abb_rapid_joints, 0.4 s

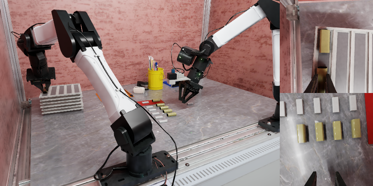R joints 35 102 63 -33 -17 -38, 283 -50 50, 10 40 -91, 97 -24 0, 31. L joints 24 134 122 -50 13 25, 535 487 103, 49 -4 -87, -9 -100 -1, 15. Camera -370 485 360, 85 -42 -32, -44 -90 0
T_ROB_R: MoveAbsJ [34.7,101.6,62.9,-32.7,-16.9,-38.5], vmax, fine, tool0;
T_ROB_R: g_MoveTo 31.3;
T_ROB_L: MoveAbsJ [24.1,134.4,121.8,-50.0,13.2,25.0], vmax, fine, tool0;
T_ROB_L: g_MoveTo 15.2;

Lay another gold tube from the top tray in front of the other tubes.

T_ROB_R: MoveAbsJ [26.0,103.2,66.5,-42.6,-14.1,-49.1], vmax, fine, tool0;
T_ROB_R: g_MoveTo 31.4;
T_ROB_L: MoveAbsJ [24.2,134.9,124.0,-52.0,13.5,24.9], vmax, fine, tool0;
T_ROB_L: g_MoveTo 9.1;
